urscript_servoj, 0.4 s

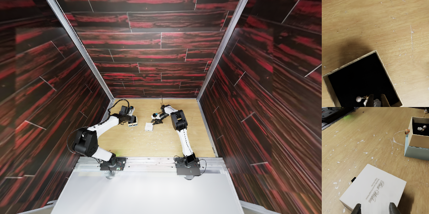R joints 22 139 103 -65 -67 -101, 340 -4 72, -40 83 -39, 90 44 -1, 33. L joints -17 90 58 -26 -1 -2, 370 198 111, 51 -13 -85, -25 -97 0, 10. Camera -110 -93 893, 63 1 -78, 0 -100 -1
servoj([0.3777, 2.4250, 1.8007, -1.1368, -1.1626, -1.7677]) # right
rq_move(167) # right
servoj([-0.3000, 1.5652, 1.0040, -0.4557, -0.0235, -0.0348]) # left
rq_move(228) # left

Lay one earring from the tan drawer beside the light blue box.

rq_move(169) # right
servoj([-0.5041, 1.3799, 0.8237, -0.5505, -0.3014, -0.5401]) # left
rq_move(234) # left
